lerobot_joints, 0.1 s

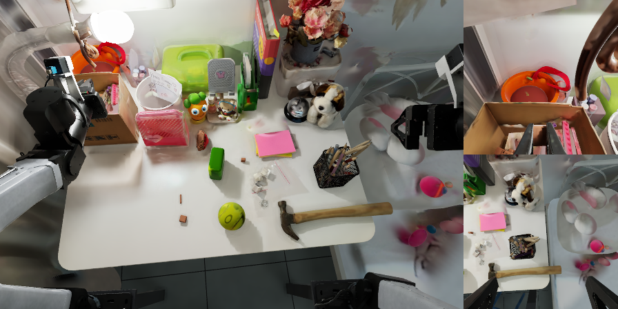R joints -12 77 98 -83 -6 -11, 281 -355 309, 49 0 -87, 0 -100 0, 95. L joints -2 94 49 29 -7 -2, 488 311 187, 96 9 -27, 9 -100 0, 14. Camera 55 -6 721, 41 -3 -91, -4 -100 2
{"right_j1.pos": -12.1, "right_j2.pos": 77.0, "right_j3.pos": 98.4, "right_j4.pos": -82.5, "right_j5.pos": -5.8, "right_j6.pos": -11.0, "right_grip.pos": 100, "left_j1.pos": -2.5, "left_j2.pos": 94.0, "left_j3.pos": 49.2, "left_j4.pos": 29.2, "left_j5.pos": -7.3, "left_j6.pos": -2.2, "left_grip.pos": 15}

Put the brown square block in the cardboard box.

{"right_j1.pos": -12.1, "right_j2.pos": 77.0, "right_j3.pos": 98.4, "right_j4.pos": -82.5, "right_j5.pos": -5.8, "right_j6.pos": -11.0, "right_grip.pos": 100, "left_j1.pos": -1.2, "left_j2.pos": 99.3, "left_j3.pos": 51.7, "left_j4.pos": 37.8, "left_j5.pos": -3.8, "left_j6.pos": -1.0, "left_grip.pos": 0}
